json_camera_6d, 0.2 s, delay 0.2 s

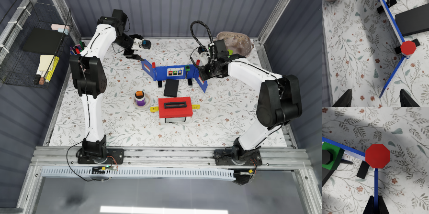R 206 -167 919, -21 -2 98, 91 -37 19, 4. L -86 -266 919, 62 23 75, -27 96 -8, 60. Camera 840, -1 -47 -88
{"right": {"position": [0.206, -0.167, 0.919], "rotation": [-0.363, -0.927, -0.097, 0.908, -0.375, 0.188], "gripper": 0.004}, "left": {"position": [-0.086, -0.266, 0.919], "rotation": [0.737, 0.150, -0.658, -0.265, 0.961, -0.078], "gripper": 0.060}}

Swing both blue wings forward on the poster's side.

{"right": {"position": [0.207, -0.167, 0.919], "rotation": [-0.363, -0.927, -0.097, 0.908, -0.375, 0.186], "gripper": 0.000}, "left": {"position": [-0.077, -0.248, 0.928], "rotation": [0.707, 0.107, -0.699, -0.280, 0.950, -0.139], "gripper": 0.060}}
